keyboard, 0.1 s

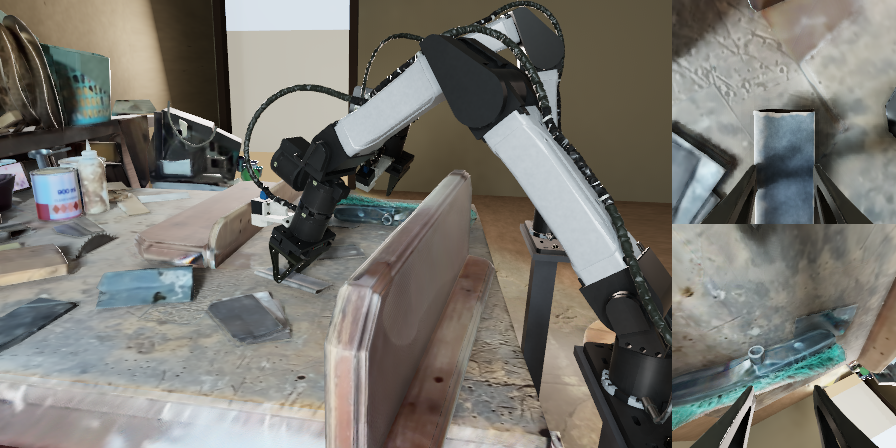R 95 243 1104, -18 91 38, -84 -34 42, 53. L -80 333 820, -36 90 24, 56 1 83, 51. Camera 354, 0 29 96, 100 0 0

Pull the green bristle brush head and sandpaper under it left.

L> x11
